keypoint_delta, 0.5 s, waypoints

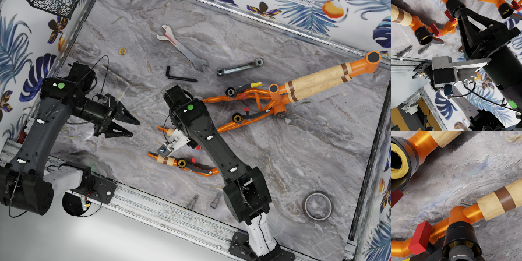R -11 1096 263, 0 100 1, -63 -1 78, 23. L -175 960 254, 83 50 -25, 53 -56 64, 39. Camera 1181, 0 97 25, 100 0 0

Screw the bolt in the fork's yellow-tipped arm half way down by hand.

R500502501460499498540500497 L501500500501499501495503495
